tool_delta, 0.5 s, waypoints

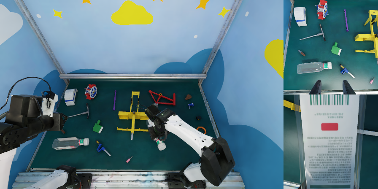R 91 767 310, -4 100 7, 96 2 29, 49. L -342 518 285, 3 78 62, 100 -3 0, 31. Camera 871, 0 78 63, 100 0 0

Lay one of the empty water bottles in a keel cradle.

R536460529495515536499 L501501500500498500499
